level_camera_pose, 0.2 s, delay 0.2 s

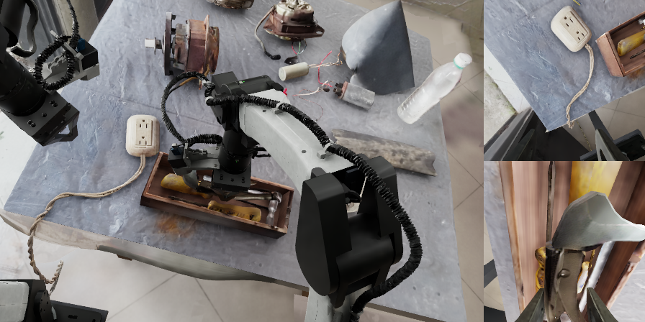R 80 650 286, -3 99 -16, 6 16 98, 40. L -204 515 318, 18 96 19, 77 -1 -64, 58. Camera 717, 15 87 47, 99 -17 0
R520662321497599484506516598040 L449629329518596519577499436058

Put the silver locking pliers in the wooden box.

R516659321494598480505521598000 L445624330518595524580500440058
